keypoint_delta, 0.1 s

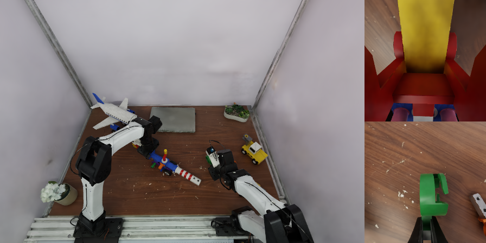R 164 839 384, -22 80 56, 88 -9 47, 11. L -167 835 453, -1 100 0, 53 0 85, 52. Camera 896, 0 78 63, 100 -1 0

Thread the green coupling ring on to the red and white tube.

R487472487537524473513521468 L500500500493500488508500512
